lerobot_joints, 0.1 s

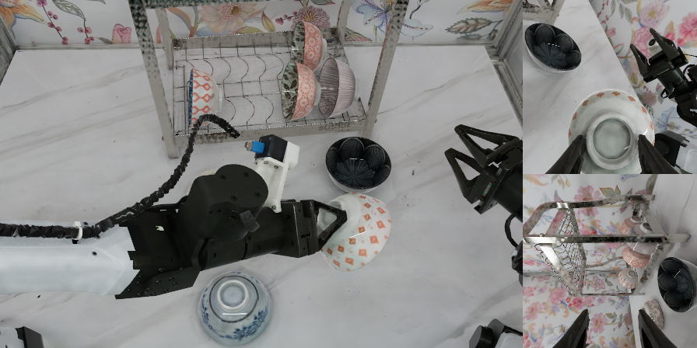R joints -27 58 12 39 -59 85, 292 -292 196, 85 53 -7, -6 -3 -100, 46. L joints -65 83 42 18 -1 -51, 184 -91 177, 40 -83 -39, -45 -55 71, 51. Camera -123 -3 708, 58 -1 -81, -1 -100 0
{"right_j1.pos": -27.1, "right_j2.pos": 58.1, "right_j3.pos": 12.3, "right_j4.pos": 38.8, "right_j5.pos": -58.9, "right_j6.pos": 84.6, "right_grip.pos": 50, "left_j1.pos": -65.1, "left_j2.pos": 83.3, "left_j3.pos": 42.2, "left_j4.pos": 18.4, "left_j5.pos": -1.2, "left_j6.pos": -50.9, "left_grip.pos": 55}

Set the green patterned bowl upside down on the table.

{"right_j1.pos": -30.5, "right_j2.pos": 69.1, "right_j3.pos": 14.2, "right_j4.pos": 45.4, "right_j5.pos": -61.7, "right_j6.pos": 86.4, "right_grip.pos": 50, "left_j1.pos": -66.4, "left_j2.pos": 85.7, "left_j3.pos": 46.8, "left_j4.pos": 9.0, "left_j5.pos": -4.2, "left_j6.pos": -45.9, "left_grip.pos": 11}
